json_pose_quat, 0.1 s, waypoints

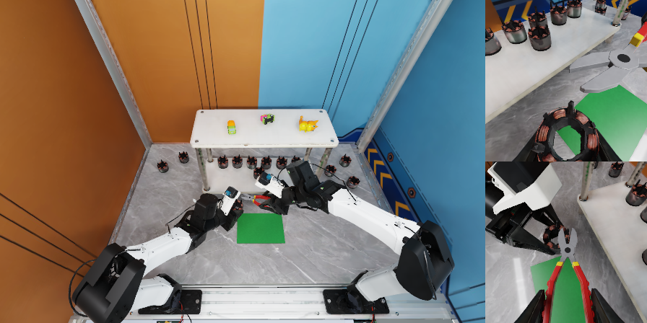R 280 -10 185, 23 72 -66, 94 -33 -2, 46. L 290 91 114, 61 -60 -51, -69 -72 2, 49. Camera -133 65 874, 66 0 -76, 0 -100 0
{"right": {"position": [0.280, -0.010, 0.185], "rotation": [0.247, -0.744, -0.525, -0.331], "gripper": 0.046}, "left": {"position": [0.290, 0.091, 0.114], "rotation": [0.194, 0.808, -0.319, 0.457], "gripper": 0.049}}

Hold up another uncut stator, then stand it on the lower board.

{"right": {"position": [0.285, -0.006, 0.186], "rotation": [0.242, -0.742, -0.524, -0.341], "gripper": 0.045}, "left": {"position": [0.298, 0.085, 0.138], "rotation": [0.197, 0.787, -0.316, 0.492], "gripper": 0.007}}
